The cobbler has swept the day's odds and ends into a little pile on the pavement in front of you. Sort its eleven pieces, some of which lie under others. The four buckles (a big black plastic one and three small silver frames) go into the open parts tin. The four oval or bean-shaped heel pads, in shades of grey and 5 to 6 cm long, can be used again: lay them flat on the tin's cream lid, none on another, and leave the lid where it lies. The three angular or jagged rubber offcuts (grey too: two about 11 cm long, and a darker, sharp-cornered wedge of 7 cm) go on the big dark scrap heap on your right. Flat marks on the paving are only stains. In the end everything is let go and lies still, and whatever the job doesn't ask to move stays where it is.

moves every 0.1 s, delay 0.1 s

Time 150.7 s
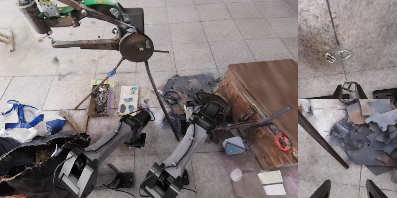C556 R539686334490591541599507507056 L477707318500600497599500486022

L495458498502500500500
L494481497500500501500
L494495498499501502500
L494498498
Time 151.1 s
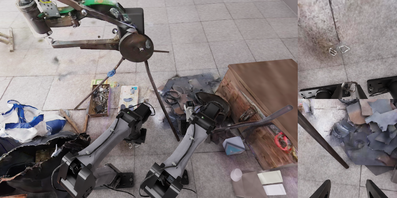C556 R539686334490591541599507507056 L478697319501600499599499486022

L495498498
L495497498
L495497498
L495497498
L495497498
L495497498
L495497498
L495497498
L495497498
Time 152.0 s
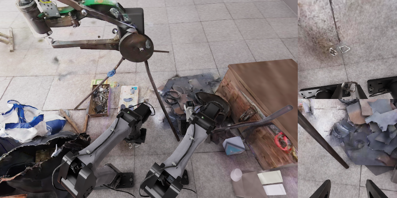C556 R539686334490591541599507507056 L478698319501600498599499486022

L495497497
L496497498
L497497498
L498497499
